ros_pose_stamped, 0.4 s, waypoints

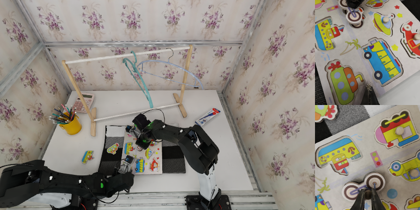R 298 17 44, 20 31 -93, 91 -42 5, 12. L 144 66 25, 62 -33 -71, -45 -89 2, 0. Camera -134 -65 875, 65 -1 -76, -1 -100 1
right_pose: {position: {x: 0.2981, y: 0.0167, z: 0.0436}, orientation: {x: -0.826, y: -0.531, z: -0.170, w: 0.080}}
right_gripper: {position: 0.0116}
left_pose: {position: {x: 0.1439, y: 0.0656, z: 0.0245}, orientation: {x: 0.901, y: -0.213, z: 0.366, w: 0.097}}
left_gripper: {position: 0.0000}

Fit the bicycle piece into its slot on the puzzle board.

right_pose: {position: {x: 0.2952, y: 0.0141, z: 0.0322}, orientation: {x: -0.828, y: -0.533, z: -0.158, w: 0.077}}
right_gripper: {position: 0.0000}
left_pose: {position: {x: 0.1392, y: 0.0734, z: 0.0149}, orientation: {x: 0.907, y: -0.223, z: 0.348, w: 0.082}}
